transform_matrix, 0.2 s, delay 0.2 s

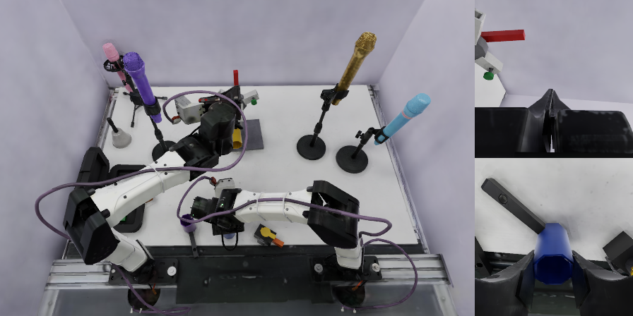R 122 50 52, 33 4 -94, 13 -99 0, 41. L 387 22 388, 100 2 -8, 8 0 100, 0. Camera -157 12 948, 51 1 -86, -1 -100 -1
right matrix: 0.935 0.127 0.333 0.122 0.121 -0.992 0.039 0.050 0.335 0.003 -0.942 0.052; gripper: 0.041
left matrix: -0.019 0.083 0.996 0.387 1.000 0.005 0.019 0.022 -0.003 0.997 -0.083 0.388; gripper: 0.000

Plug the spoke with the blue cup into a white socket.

right matrix: 0.898 0.176 0.404 0.137 0.181 -0.983 0.026 0.038 0.401 0.050 -0.915 0.102; gripper: 0.000
left matrix: -0.019 0.082 0.996 0.387 1.000 0.006 0.019 0.022 -0.005 0.997 -0.082 0.388
